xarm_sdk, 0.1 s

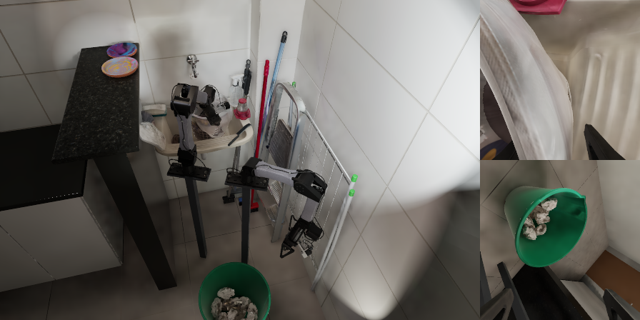R -193 -380 -280, -54 38 -75, -77 13 62, 92. L 374 104 42, 41 -17 -89, -77 -59 -24, 54. Camera -987 -316 1199, 68 14 -72, 20 -98 0
right.set_servo_cartesian([-192.8, -380.4, -279.5, 140.4, 12.9, -109.9])
right.set_gripper_position(850)
left.set_servo_cartesian([373.7, 104.1, 42.0, -165.0, -22.4, -58.1])
left.set_gripper_position(498)

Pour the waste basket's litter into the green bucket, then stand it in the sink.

right.set_servo_cartesian([-193.0, -380.4, -279.2, 140.2, 12.9, -110.0])
left.set_servo_cartesian([374.9, 103.5, 70.0, -164.8, -22.9, -58.0])
left.set_gripper_position(508)
